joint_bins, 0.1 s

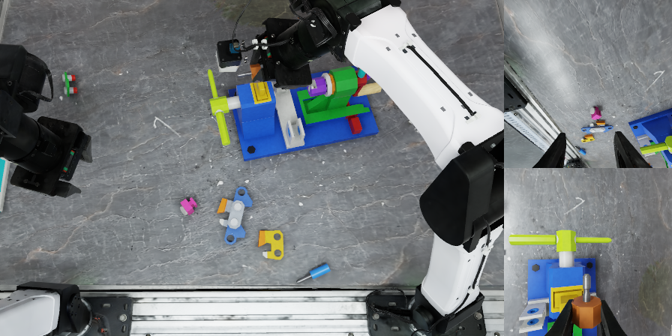R joints 30 116 108 -58 -22 -71, 387 -14 181, 14 51 -85, 95 18 26, 25. L joints -5 76 69 -84 9 -78, 211 265 174, 0 -16 -99, 96 -28 4, 47. Camera 3 6 815, 32 -1 -95, -1 -100 1

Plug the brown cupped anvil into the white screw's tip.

123 127 122 129 126 124 0 128 128 128 128 128 128 128
